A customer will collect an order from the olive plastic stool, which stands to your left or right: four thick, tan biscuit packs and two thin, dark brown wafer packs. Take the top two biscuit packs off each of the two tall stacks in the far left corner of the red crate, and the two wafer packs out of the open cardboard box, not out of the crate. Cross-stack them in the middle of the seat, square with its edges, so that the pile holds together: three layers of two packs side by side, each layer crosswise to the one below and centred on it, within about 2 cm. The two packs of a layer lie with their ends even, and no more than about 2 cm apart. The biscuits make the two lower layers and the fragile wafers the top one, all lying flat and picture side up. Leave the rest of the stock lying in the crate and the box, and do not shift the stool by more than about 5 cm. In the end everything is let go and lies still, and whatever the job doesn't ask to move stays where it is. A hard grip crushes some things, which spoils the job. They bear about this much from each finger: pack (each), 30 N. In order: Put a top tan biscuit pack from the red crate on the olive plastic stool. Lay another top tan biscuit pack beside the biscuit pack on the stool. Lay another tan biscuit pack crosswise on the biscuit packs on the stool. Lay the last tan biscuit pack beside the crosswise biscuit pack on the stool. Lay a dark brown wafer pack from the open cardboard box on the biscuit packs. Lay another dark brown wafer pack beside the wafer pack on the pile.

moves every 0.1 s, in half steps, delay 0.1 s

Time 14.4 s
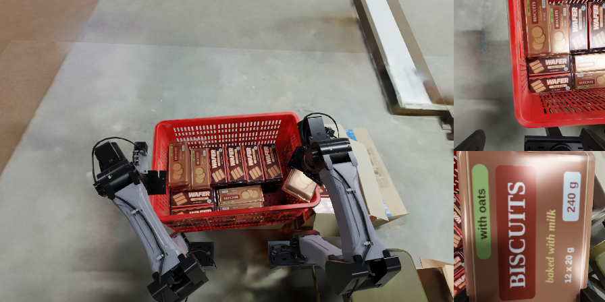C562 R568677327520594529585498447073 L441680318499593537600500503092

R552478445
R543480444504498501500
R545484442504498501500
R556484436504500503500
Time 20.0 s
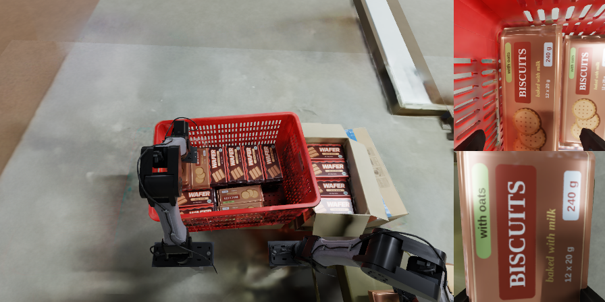C562 R643735233527596501503501400073 L449738370477593529597521510092

R515500488500504488500 L491520509
R515498488500504488500 L493520509
R515492488501504490500 L493516509
R515486490501502490500 L493512509
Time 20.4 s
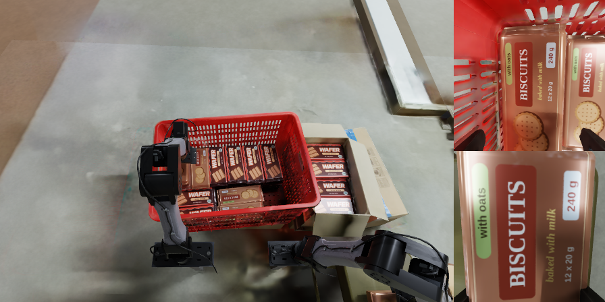C562 R643738233527596501502501400073 L448740370477593529597521510092

R515482490500502488500 L493510507
R515480490498502488500 L495510507
R515480490498502488500 L495510507
R513480492501502490500 L495510505
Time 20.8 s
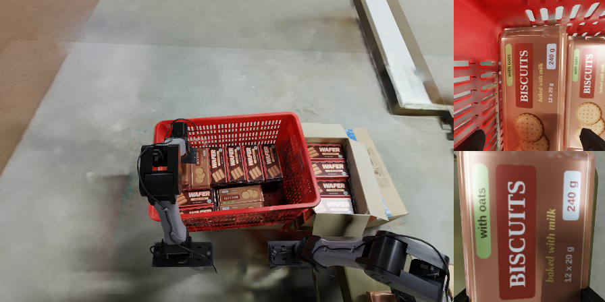C562 R643738232528596501502500400073 L448740370477593530597521510092

R513482494501502490500 L495508505
R512482497501500492500 L496504502
R512482500501500492500 L497500504
R510484503501500494500
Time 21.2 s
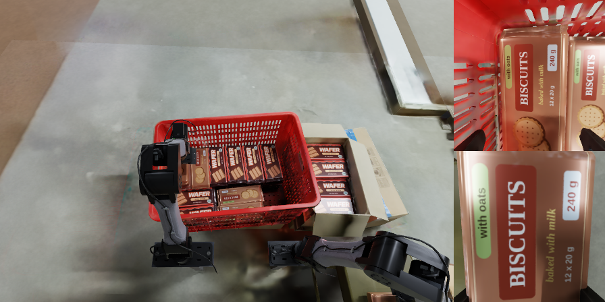C562 R643738231529596501501500400073 L448741371477592531597521509092

R510484501501500494500
R508484499
R508486499
R506490497
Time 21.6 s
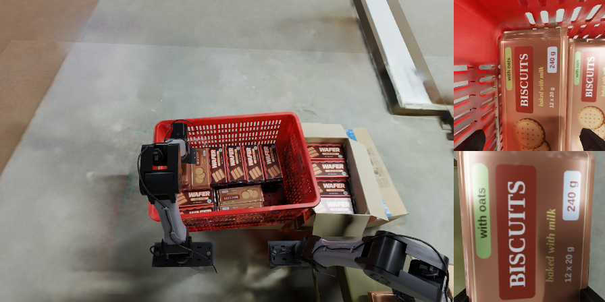C562 R644737232531595501501501400073 L448741371477592531597521509092

R504496498
hold
hold
L494522499
L486544498500498502500
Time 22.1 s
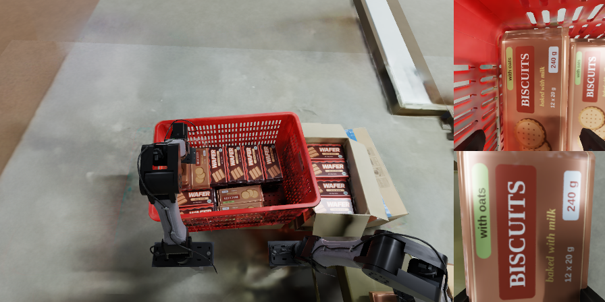C562 R644736232532595501501501400073 L447742371476592531597522509092

L488554498
L494550501
L499534510
L500528516506500501500
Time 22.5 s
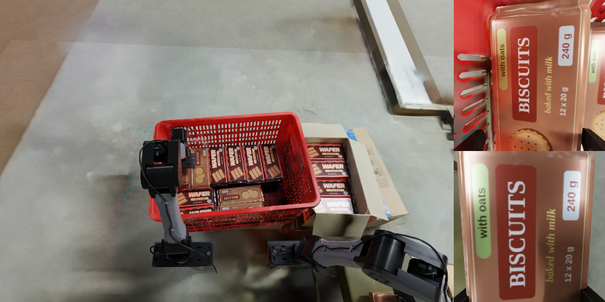C562 R644736232532595501501501400073 L445751369475593528597523510092

R496496499498496498500 L502528514
R492492497496490497500 L501530510
R490508499498492498500 L503524510
R488526503498492500500 L503516510
